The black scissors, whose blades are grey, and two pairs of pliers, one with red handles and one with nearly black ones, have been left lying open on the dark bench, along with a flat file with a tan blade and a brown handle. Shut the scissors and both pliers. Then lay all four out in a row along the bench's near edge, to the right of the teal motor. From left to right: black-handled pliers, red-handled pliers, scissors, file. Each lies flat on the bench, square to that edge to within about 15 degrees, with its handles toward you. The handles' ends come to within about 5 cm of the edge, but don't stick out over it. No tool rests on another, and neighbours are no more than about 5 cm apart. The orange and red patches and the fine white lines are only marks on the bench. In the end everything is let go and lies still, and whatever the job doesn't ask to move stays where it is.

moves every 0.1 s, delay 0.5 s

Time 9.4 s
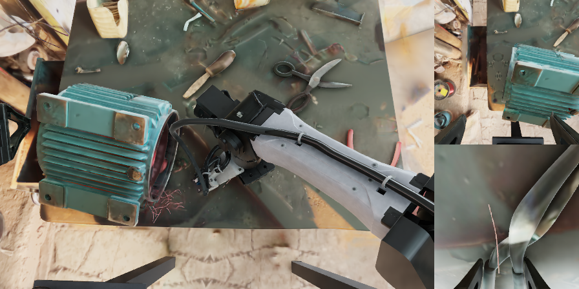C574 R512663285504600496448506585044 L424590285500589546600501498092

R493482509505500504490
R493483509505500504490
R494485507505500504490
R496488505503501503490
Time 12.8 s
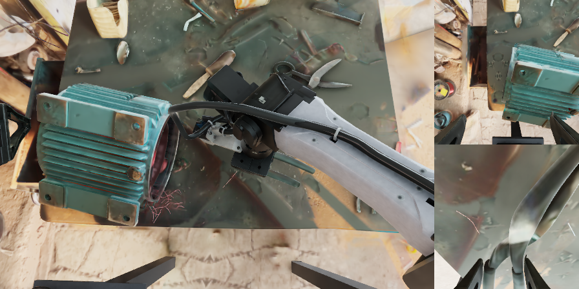C574 R514651287500600501535499594044 L424590285500589546600501498092

R489520499495531497490
R487524498494531496490
R485525498494531496490
R483523499495531496490
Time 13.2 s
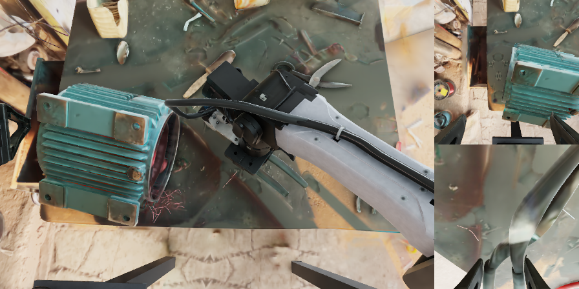C574 R513649288498600502562499579044 L424590285500589546600501498092

R486522500496531497490
R489522499496531497490
R496527499495523496490
R501532499495515496490
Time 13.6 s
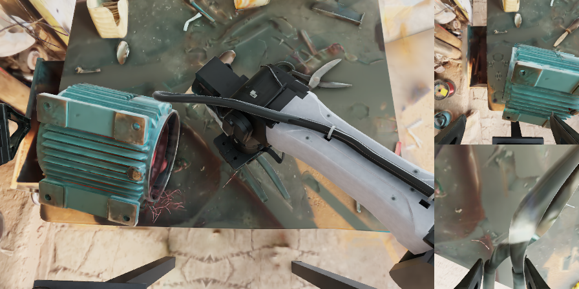C574 R508648289498600502584500555044 L424590285500589546600501498092

R503538498495508495490
R505542496495505495490
R507546495494503494490
R509546492493502493490
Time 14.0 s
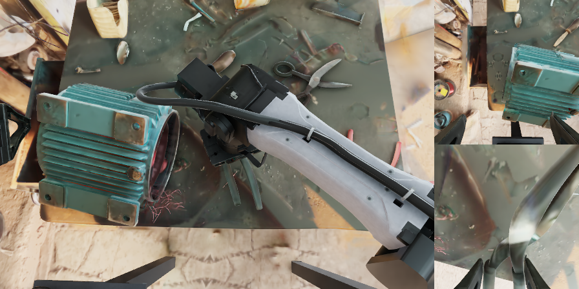C574 R502648289497600503595502531044 L424590285500589546600501498092

R508541493494502494490
R508540493494502494490
R509540493493502493490
R508540493494501494490
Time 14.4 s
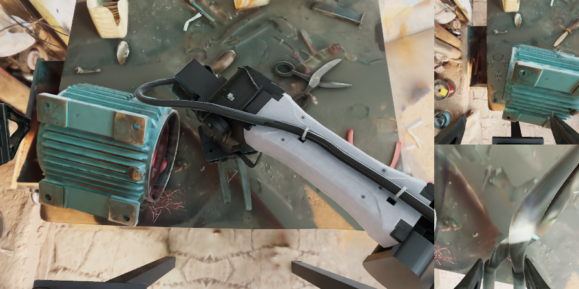C574 R501650290496600504597503525044 L424590285500589546600501498092

R508541493494501494490
R509539492494501493490
R510535492493501493490
R509534493494501494490
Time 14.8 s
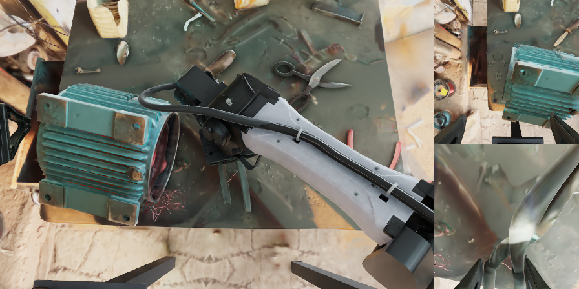C574 R502654290497600503597503524044 L424590285500589546600501498092

R509533493494501494490
R509533493494501494490
R509532492494501494490
R508528493494501494490
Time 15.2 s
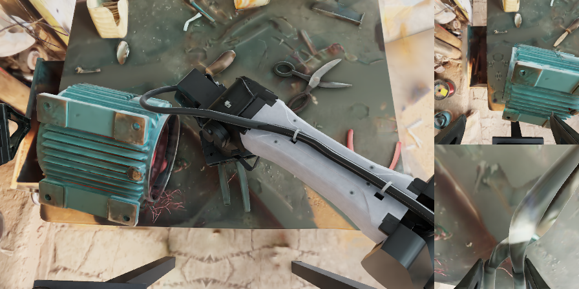C574 R501656290496600503597503524044 L424590285500589546600501498092

R506518496496501496490
R502506499
hold
hold
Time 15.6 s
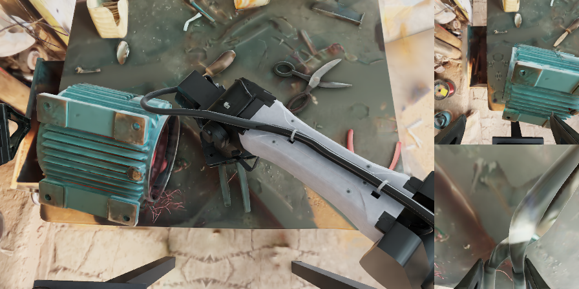C574 R502658290498600502597502524044 L424590285500589546600501498092

R501499500500500500528
R500499500500500500528
R500499500500500500523
hold
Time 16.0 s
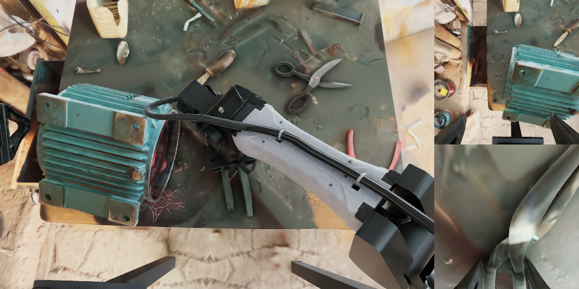C574 R503664288502600498597498524044 L424590285500589546600501498092

hold
hold
R495483505
R490467509
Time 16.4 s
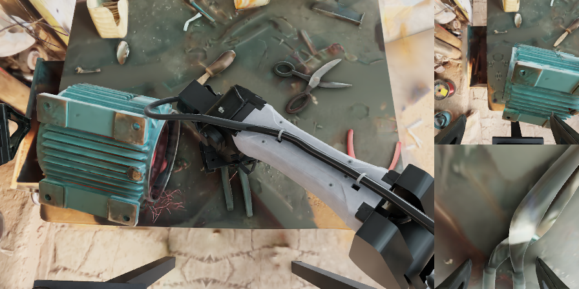C574 R503664288502600498597498524070 L424590285500589546600501498092

R489466511
R493479506
R513496497498505500500
R528504493497511500500
R540502489496513501521
R544490494498514503521
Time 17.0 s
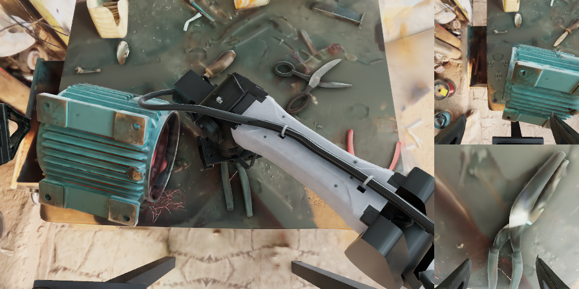C574 R502656290502600498597498524070 L424590285500589546600501498092

R543484496499513504510
R528488496500508504500
R528493495499508503500
R532496494498509503500
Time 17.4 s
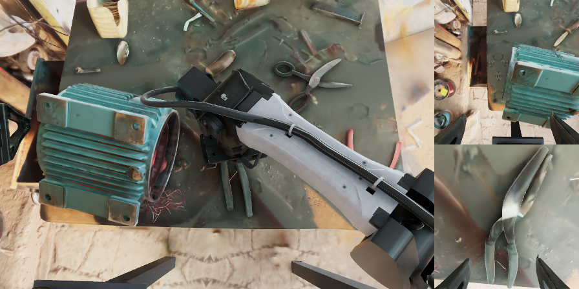C574 R507656288504600496598497519076 L424590285500589546600501498092

R538495494497510503500
R541493496498511503500
R541493495499511503500
R539495494499511503500
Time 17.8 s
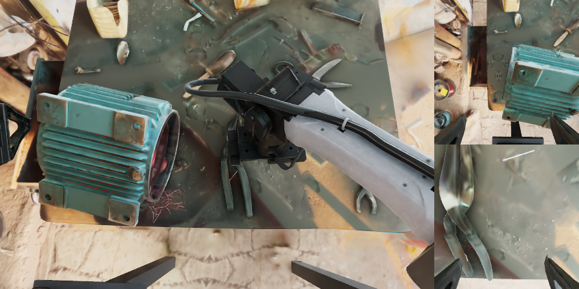C574 R520653287502600495600499506091 L424590285500589546600501498092

R539496494498511503500
R540496494498511503500
R539496494498510503500
R539496494499510502500
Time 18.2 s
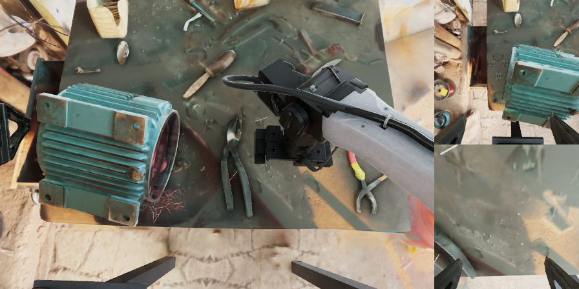C574 R533653286501600491600499495091 L424590285500589546600501498092

R539497494499509502500
R538497494498508502500
R537498495498507503500
R533498494499506503500
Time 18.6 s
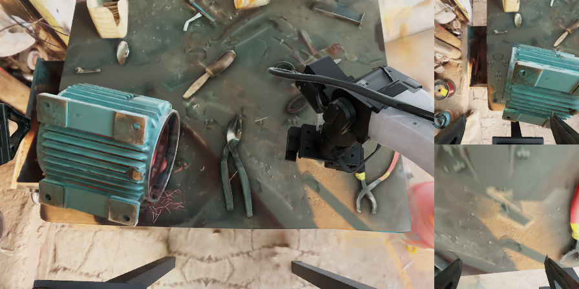C574 R547653284499599488598499481091 L424590285500589546600501498092

R528498493499504502500
R522497493499503502500
R518498494
R511498494
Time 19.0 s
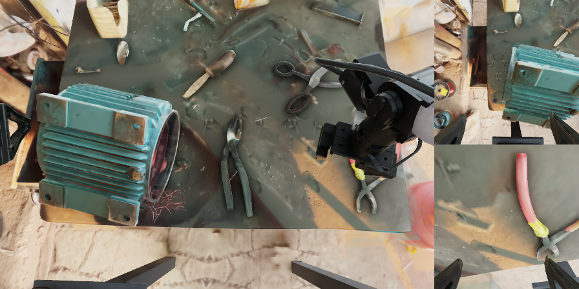C574 R560652284497599486595498468091 L424590285500589546600501498092

R509499494499501502500
R508500494499502502500
R509501494499503502500
R509502493498503501500
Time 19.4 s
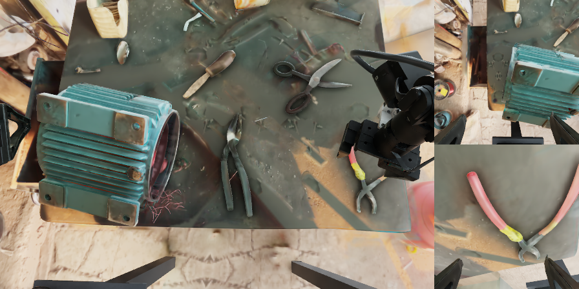C574 R571652284495599485591499459091 L424590285500589546600501498092

R508502494499503501500
R508502494498504501500
R507502494498503501500
R504501495
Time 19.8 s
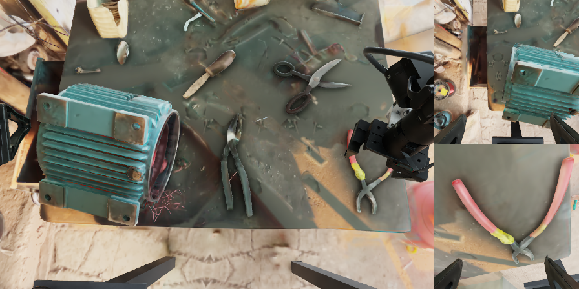C574 R574653283494599485590498457091 L424590285500589546600501498092

R502501495
R501501495
R501501495
R501501495
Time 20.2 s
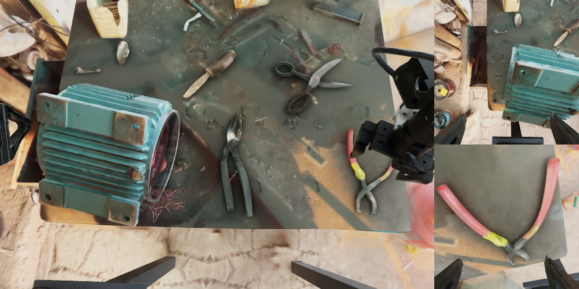C574 R576653283494599484589498454091 L424590285500589546600501498092

R500500497
hold
hold
hold
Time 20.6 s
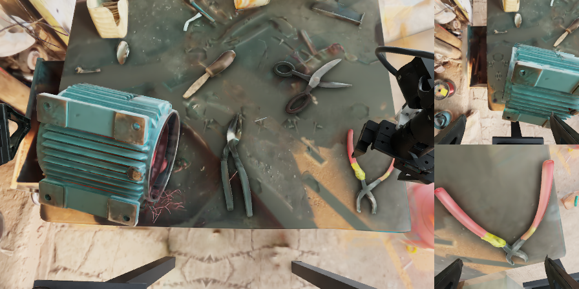C574 R577653283494598483588498453091 L424590285500589546600501498092

hold
hold
hold
hold
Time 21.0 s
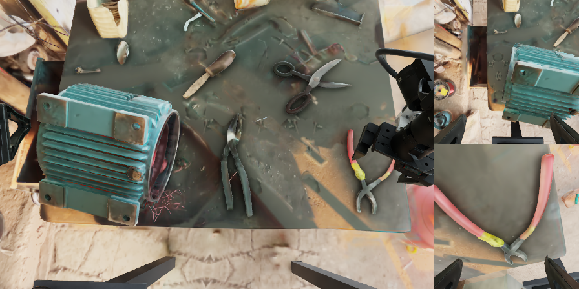C574 R577654282493598483588498453091 L424590285500589546600501498092

hold
R499508499
R499515498500501500500
R498519498
R498515500
R498514500
R497514501
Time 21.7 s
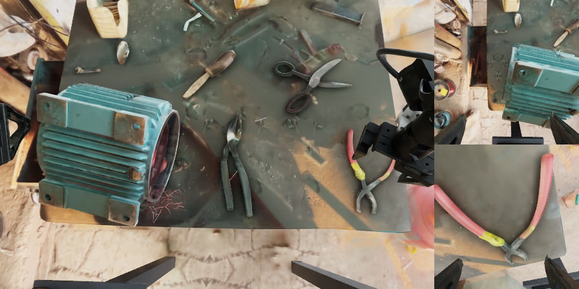C574 R577654282493598483588498453091 L424590285500589546600501498092

R497514501
R497515500
R497515500
R497515499
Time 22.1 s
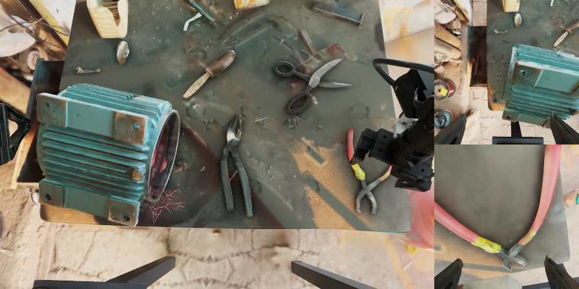C574 R577658280493598482588498453091 L424590285500589546600501498092

R497515499
R497513499
R498512500
R498511500
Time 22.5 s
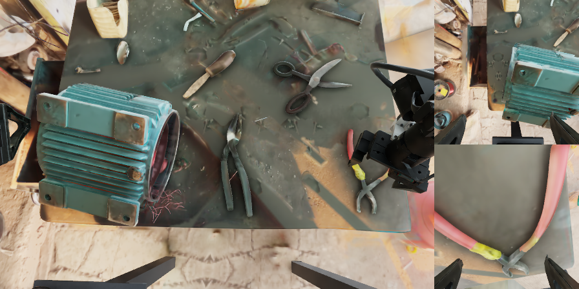C574 R577660280492598484588499452091 L424590285500589546600501498092

R498511500
R497510500
R497510500
R498508500
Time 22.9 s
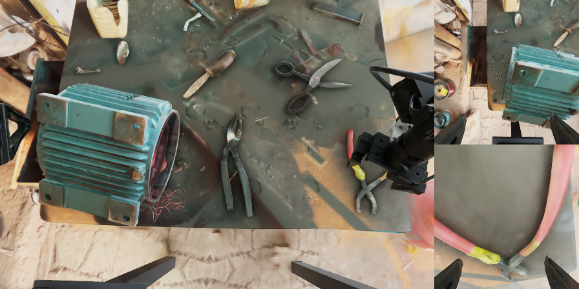C574 R577661280492598484588499452091 L424590285500589546600501498092

R498504501
R498502501
hold
hold
hold
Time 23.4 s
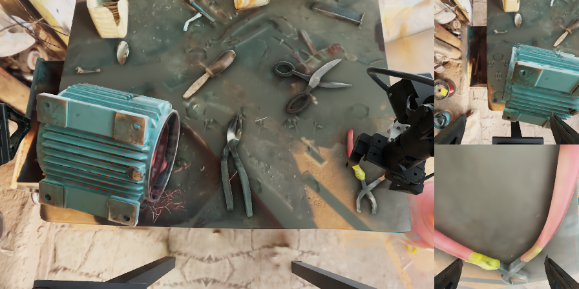C574 R577663280493598483587498452091 L424590285500589546600501498092

R499500501501499500460
R499500501501499500460
R502500499500500500460
R503500499500500500460
R503500499500500499460
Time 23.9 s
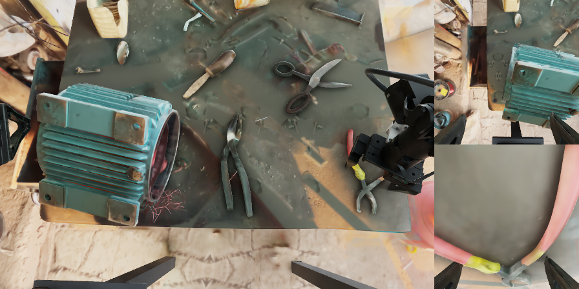C574 R576664280493598482587498451091 L424590285500589546600501498092

R502500499500500499460
R502500499500500499460
R503490499
R502480499
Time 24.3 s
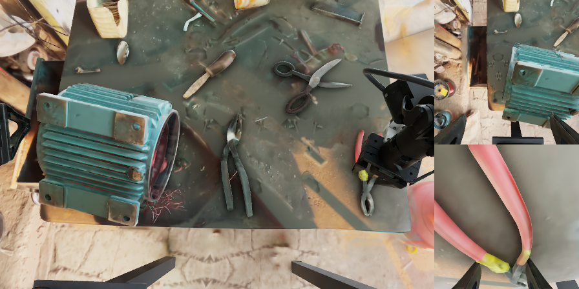C574 R575664280491598483588499452047 L424590285500589546600501498092

R501469501
R501459507503500500490
R500463516508500501490
R499470519511500501490
R499478515509500501490
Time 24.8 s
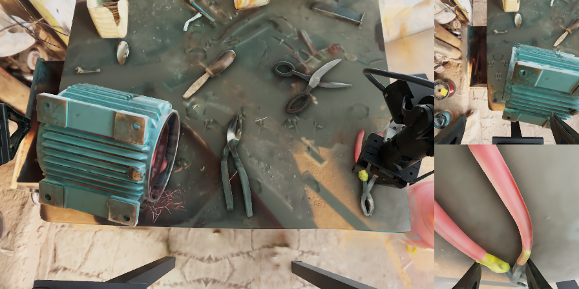C574 R575664279492598482588499452047 L424590285500589546600501498092

R499481512507500501490
R500481512507500501490
R500481513507500501490
R499484511507500500490
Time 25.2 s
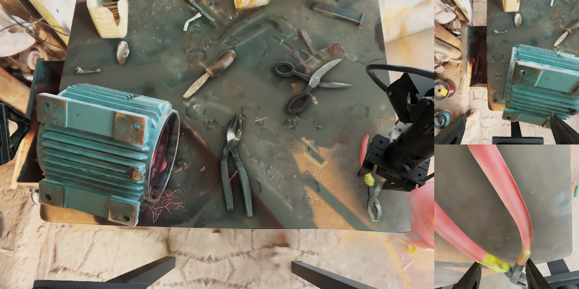C574 R576658277492597476588495452047 L424590285500589546600501498092

R500489507504500500490
R501495503
R501499501
hold
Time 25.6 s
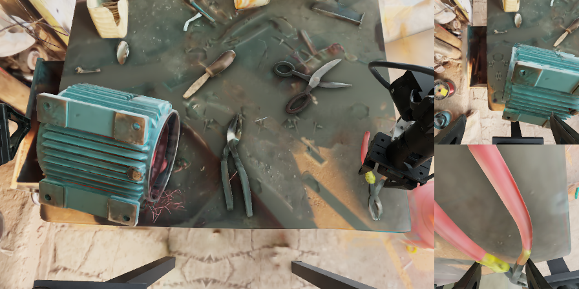C574 R576657278492597479588496452047 L424590285500589546600501498092

hold
hold
R493498500499492497490
R486494501498485495490
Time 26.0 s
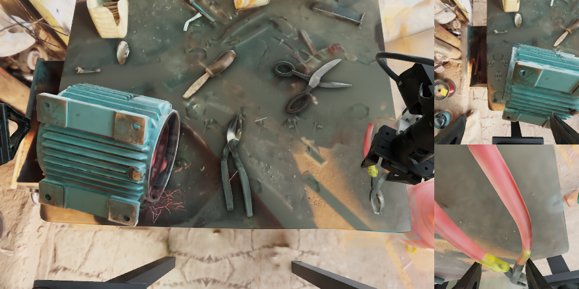C574 R575653280492598483588499452047 L424590285500589546600501498092

R474497503499478493490
R464503503499475492490
R461509501499475491490
R463510500500475490490
R464508501502476490490
R465508502504476491490
